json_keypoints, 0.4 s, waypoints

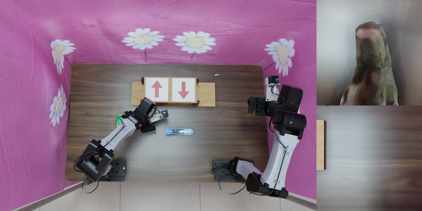R 275 -355 296, 44 2 -90, -2 -100 -3, 95. L 232 91 26, 8 -33 -94, -97 -23 0, 67. Camera 82 57 1314, 17 0 -99, 0 -100 0
{"right": {"points": [222.6, -357.2, 403.7, 275.9, -297.3, 297.6, 274.1, -411.8, 293.9]}, "left": {"points": [222.9, 129.8, 139.5, 190.0, 80.5, 26.4, 274.8, 100.8, 26.5]}}

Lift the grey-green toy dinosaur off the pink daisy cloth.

{"left": {"points": [223.7, 131.5, 136.5, 193.6, 82.6, 22.6, 276.9, 105.0, 23.6]}}
